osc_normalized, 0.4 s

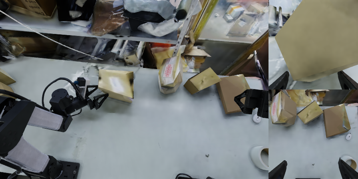R 278 -353 315, 49 0 -87, -1 -100 -1, 91. L 358 174 70, 67 -70 -23, -61 -70 36, 86. Camera 99 -20 700, 41 5 -91, 11 -99 0

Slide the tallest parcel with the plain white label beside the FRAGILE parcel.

[0.000, 0.000, 0.000, 0.000, 0.000, 0.000, -0.99, 0.114, -0.176, -0.008, 0.003, -0.003, 0.008, -0.88]
